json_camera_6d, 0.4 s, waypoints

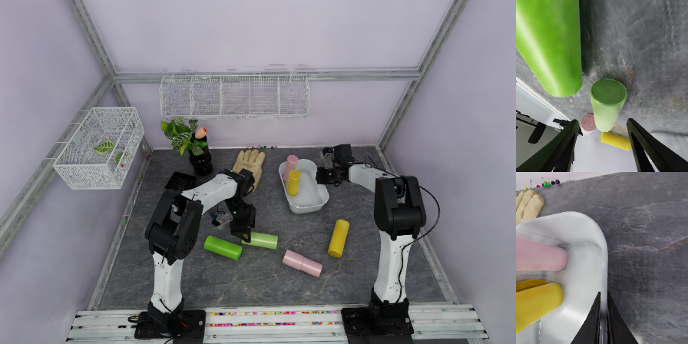R 256 24 1050, -32 12 94, 95 2 32, 4. L -29 215 874, 31 80 51, 17 -58 80, 65. Camera 872, 0 -64 -77
{"right": {"position": [0.256, 0.024, 1.050], "rotation": [-0.019, -0.992, 0.124, 0.947, 0.022, 0.319], "gripper": 0.004}, "left": {"position": [-0.029, 0.215, 0.874], "rotation": [-0.935, 0.164, 0.314, 0.168, -0.576, 0.800], "gripper": 0.065}}

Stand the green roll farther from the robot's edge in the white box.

{"right": {"position": [0.256, 0.024, 1.050], "rotation": [-0.016, -0.992, 0.124, 0.949, 0.024, 0.315], "gripper": 0.000}, "left": {"position": [-0.020, 0.243, 0.905], "rotation": [-0.936, 0.153, 0.318, 0.181, -0.567, 0.803], "gripper": 0.067}}
